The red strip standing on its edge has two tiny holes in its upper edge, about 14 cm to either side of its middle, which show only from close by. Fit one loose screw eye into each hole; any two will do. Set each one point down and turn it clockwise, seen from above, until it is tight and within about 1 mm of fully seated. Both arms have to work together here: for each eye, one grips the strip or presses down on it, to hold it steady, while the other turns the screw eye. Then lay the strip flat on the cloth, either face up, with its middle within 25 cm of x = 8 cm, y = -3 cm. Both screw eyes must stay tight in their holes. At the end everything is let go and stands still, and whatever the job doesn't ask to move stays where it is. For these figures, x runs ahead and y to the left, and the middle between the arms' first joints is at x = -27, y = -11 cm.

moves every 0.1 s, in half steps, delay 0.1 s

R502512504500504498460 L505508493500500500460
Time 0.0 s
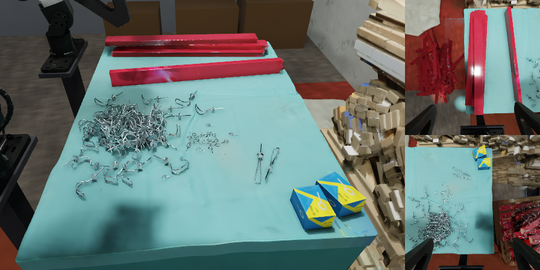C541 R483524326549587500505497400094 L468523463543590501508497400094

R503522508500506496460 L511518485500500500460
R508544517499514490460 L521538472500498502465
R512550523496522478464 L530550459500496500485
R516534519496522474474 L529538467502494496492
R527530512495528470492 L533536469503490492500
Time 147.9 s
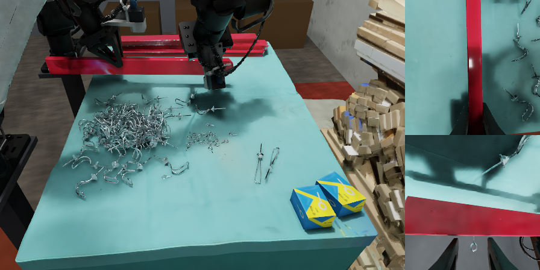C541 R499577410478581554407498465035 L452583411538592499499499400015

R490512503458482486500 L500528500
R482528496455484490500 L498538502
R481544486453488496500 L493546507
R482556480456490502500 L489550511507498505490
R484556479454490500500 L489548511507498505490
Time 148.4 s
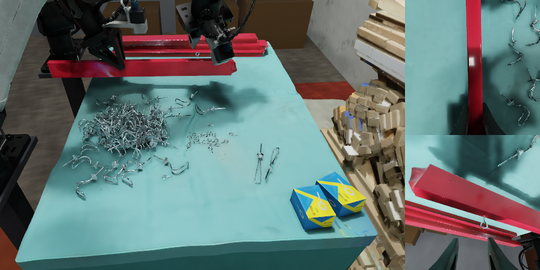C541 R499573414487592537411506456035 L453585409540592497499497400015

R484550481449486497500 L491544511505498506490
R482546484447484493500 L491540513504498504490
R482546484445484491500 L489538513504498504490
R482548478443484491500 L489536513507498505490
R486548475441486491500 L489532513507498505490
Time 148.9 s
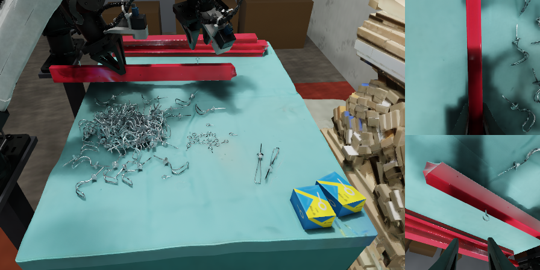C541 R499574416496599516415505447035 L453588409540591496499496400015

R487546471453444492500 L489530515507498505490
R487544467463400495500 L489528515507498505490
R487542465472366499500 L489528515507498505490
R489540471476348500500 L487528515507498505490
R490538475478338502500 L489524515507498505490
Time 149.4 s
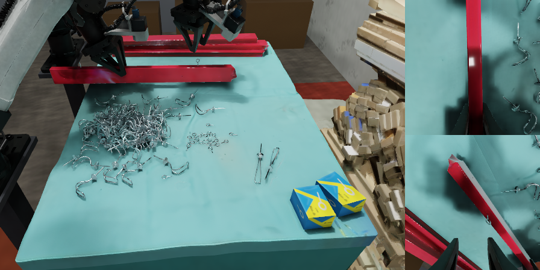C541 R498575416504600503456504411035 L453589410540592497499497400015

R490538477480334502500 L493516511
R490538479480330502500 L498506504
R490538481482330502500
R490538481482330502500
R490538481482330504500
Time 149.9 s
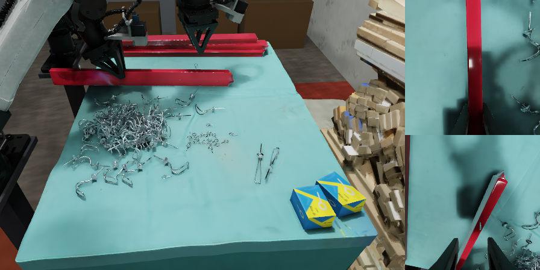C541 R497575415507600504551500414035 L452591411538592499499499400015

R490538481482328504500
R488538483482328504500
R491538485482328504500
R491538485482328504500
R491538485484376505500
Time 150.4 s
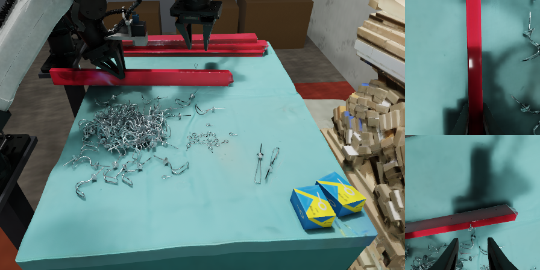C541 R497575414506600507600494499035 L452591411538592499499499400015

R491538487487422507500
R489538487487460509500
R489538487487480509500
R489538487487490509500
R489538487487494509500
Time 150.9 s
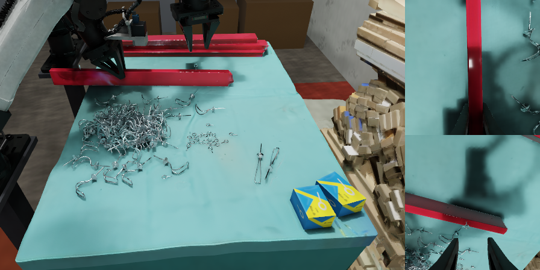C541 R497576413505600508595493531035 L452591411538592499499499400015

R489536487489496509500
R489528491491500509500
R491514493495500507500
R493506495
hold
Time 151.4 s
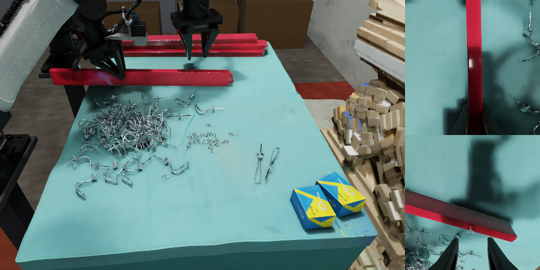C541 R496580412500600503594499533035 L452591411538592499499499400015

hold
hold
R502496502
R502496502
R502496502
R502496502
R502498502
R502498502
R502498502
R502498502
R502498502
R502498502
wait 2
R502504500
R502508498
R502514498
R500520498
R502514500
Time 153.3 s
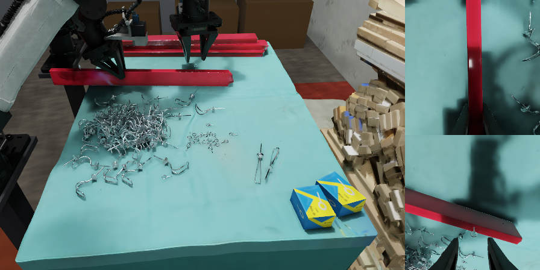C541 R495582411499600501594501533035 L452591411538592499499499400015

R506510501
R506506503503502494500
R506506503504502496500
R504502502504500496500
R506498503506500495500
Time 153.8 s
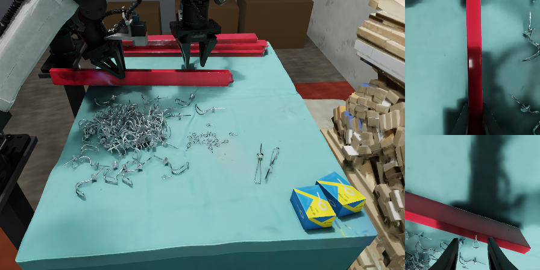C541 R495585411498600501594501533035 L452591411538592499499499400015

R504498502504500496500
R504494502504500496500
R504492502504502496500
R504492502504502496500
R504490502
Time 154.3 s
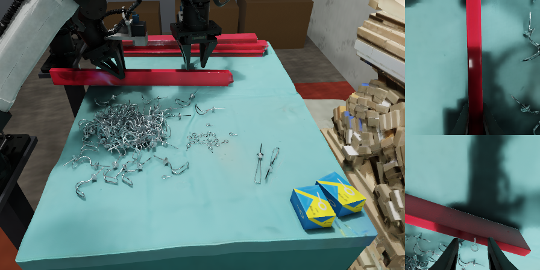C541 R495586411498600501594501533035 L452591411538592499500499400015

R504486502504500496500
R504484502504500496500
R502486502
R500492500
hold
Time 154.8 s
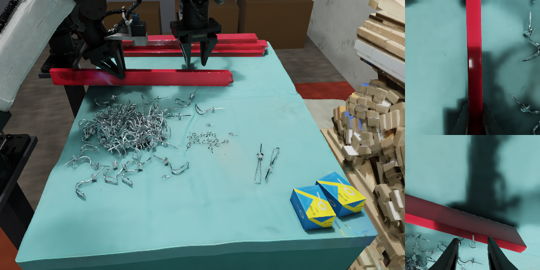C541 R496584411501600503594498533035 L452591411538592499500499400015

R498504498
hold
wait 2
R500504500500500500491
R500506500500500500491
R502504500500500500489
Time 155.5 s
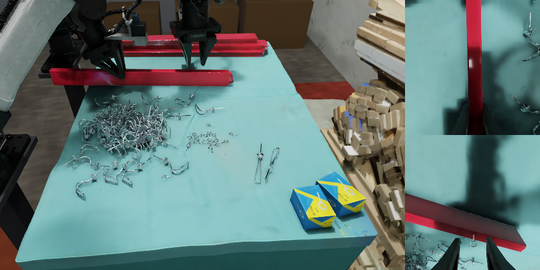C541 R496585411500600502594499533027 L452591411538592499500499400015

R502502502500500500493
hold
hold
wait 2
R502500502500500500491
R502500502500500500491
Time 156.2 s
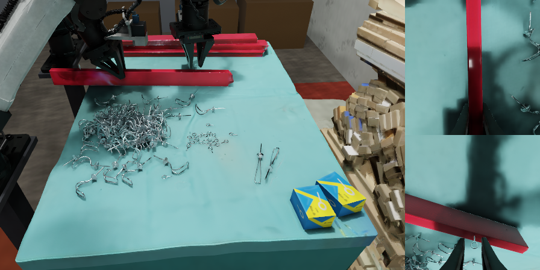C541 R496585411500600502594499533016 L452591411538592499500499400015

R502500502500500500488
R502500502500500500490
R500502500500500500494
R500502500500500500495
R500502500500500502495
R500506500500506502494
R500508500500512500494
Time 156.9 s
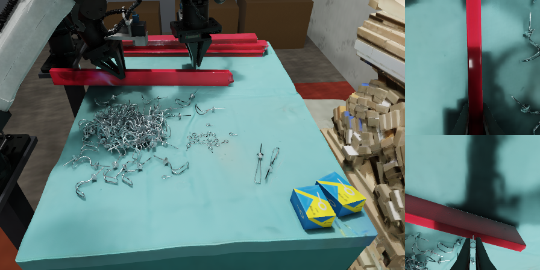C541 R496585411501600502594498533007 L452591411538592499500499400015

R498510500500528500494
R498510500500542500494
R500512498500580500494
R500512498500612502494
R500512498500636502494
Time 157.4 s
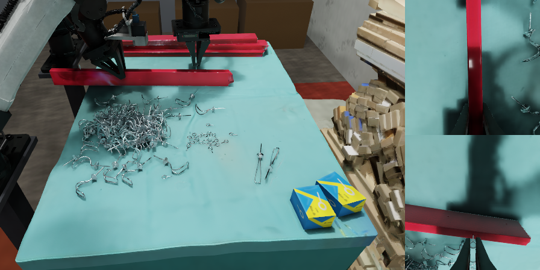C541 R496585411502600502600498503007 L452591411538592499500499400015

R498514500500650502494
R498514500500656502494
R498514500500660502494
R498514498500662502494
R496516498500662502494
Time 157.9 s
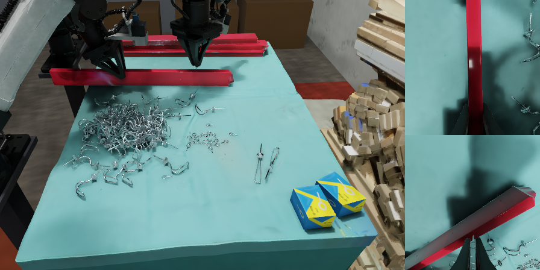C541 R496585412504600499564496424007 L452591411539592499500499400015

R496516498500662502494
R494518499500662502494
R494516499500642504494
R494516499500624504494
R494514499500600504494
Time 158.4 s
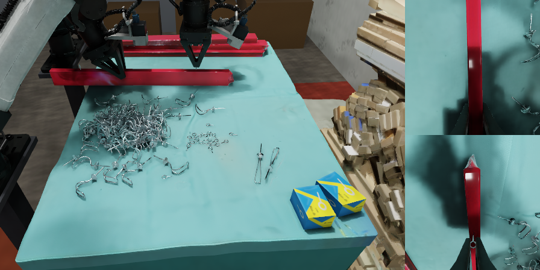C541 R497585413502600496481496402007 L452591411539592499501499400015

R494514499500582504494
R494514499500572504494
R494514499500566504494
R494514499500548504494
R494514499500530504494
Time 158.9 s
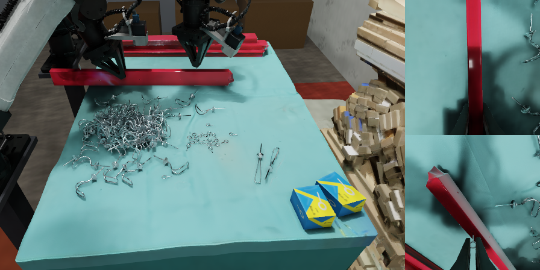C541 R497585413501600495442496418007 L452591411539592499501499400015

R494514499500518504494
R492514499498510504494
R492514501498506504494
R494514499498504504494
R494514499
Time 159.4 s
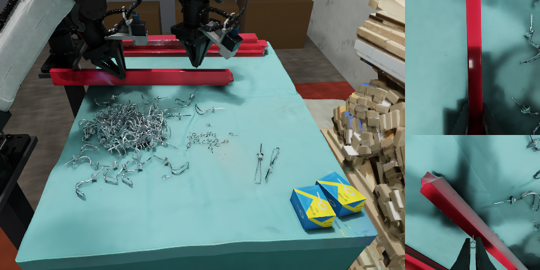C541 R497585413500600495437496422007 L452591411539592499501499400015

R494514499
R494514499
R496512498
R496510496
R496510496
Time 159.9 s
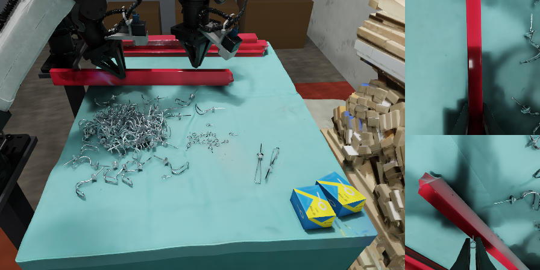C541 R497585413500600495436496423007 L452591411539592499501499400015

R498510496
R498510496
R496510496498516502494
R496510498498532502494
R496510498498546502494
R498510496498554502494
R498510496498540502494
R498510496498526502494
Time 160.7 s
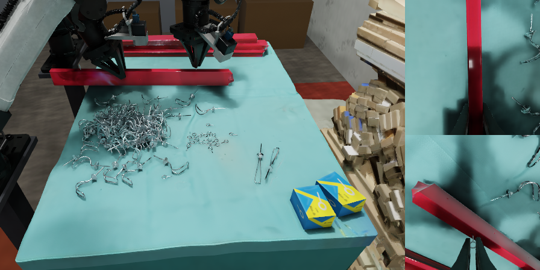C541 R497585412499600495421496439007 L452591411539592499501499400015

R496508498498514502494
R498508498498506502494
R498508496
R498508498
R498508498
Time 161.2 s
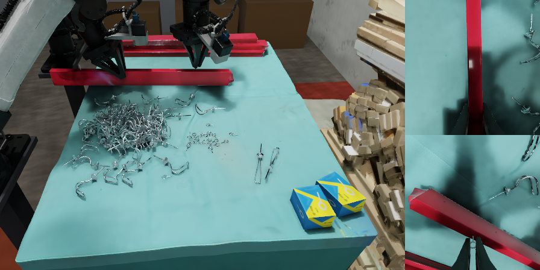C541 R497585412499600495418496443007 L452591411539592499501499400015

R496508498
R498508496498460502494
R498508498498418500494
R498508498498382500494
R496510496498364502494
R496510496498354502494
R496510496496350502494
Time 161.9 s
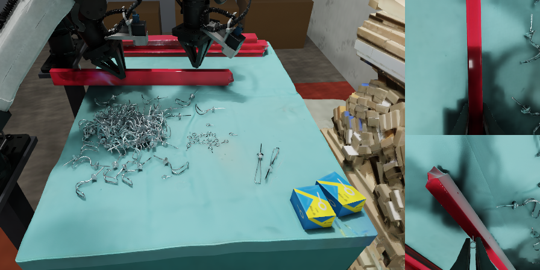C541 R497585413502600496463497407007 L452591411539592499501499400015

R496510496496346500494
R495510494496346500494
R495510494496344502494
R495510494496344502494
R495510494496386502494
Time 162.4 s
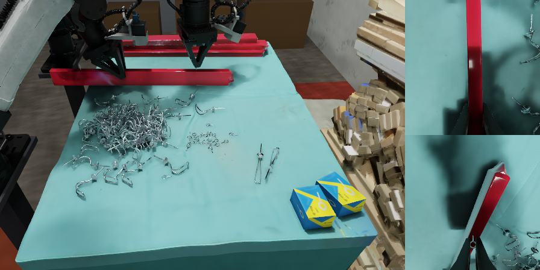C541 R496585413504600499548497412007 L452591411539592499501499400015

R495512494496426502494
R495514494496460502494
R497514492494476503494
R497514492494486503494
R497514492494490503494
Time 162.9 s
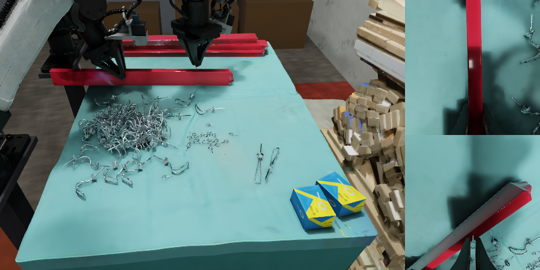C541 R496585413504600501571498430007 L452591411539592499501499400015

R497514492494492503494
R497514492494494503494
R497514492494452501494
R497514492494410501494
R497514492494374501494
